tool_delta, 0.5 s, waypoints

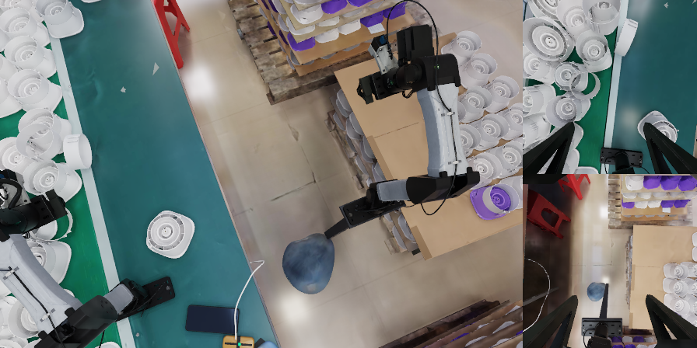R 313 779 509, -17 89 43, 92 -1 39, 92. L -547 808 167, -20 91 37, 89 0 46, 92. Camera 1374, 0 95 31, 100 0 0

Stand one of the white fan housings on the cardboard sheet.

L375372541512504474500
